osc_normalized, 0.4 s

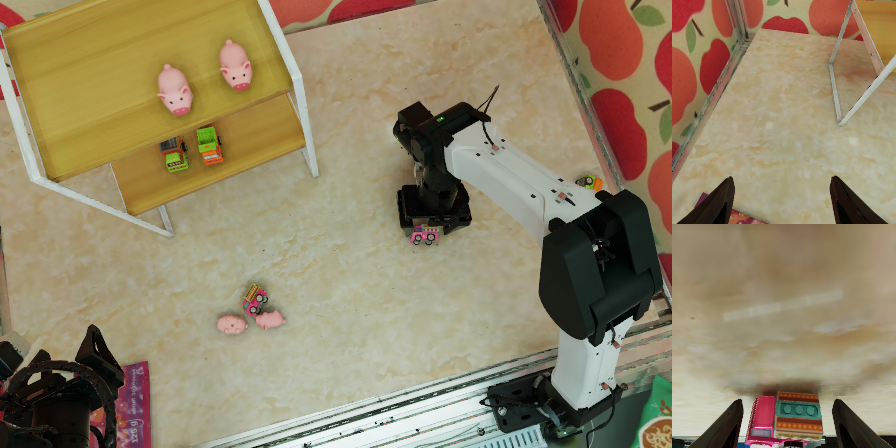R 318 -193 20, -38 9 -92, -24 -97 0, 67. L 278 352 182, 81 14 -57, 18 -98 0, 70. Camera 235 -2 769, 18 -5 -98, -27 -96 0

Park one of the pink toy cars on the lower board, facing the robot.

[-0.006, 0.000, -0.002, 0.000, 0.004, -0.001, -0.44, 0.000, 0.000, 0.000, 0.000, 0.000, 0.000, -0.48]
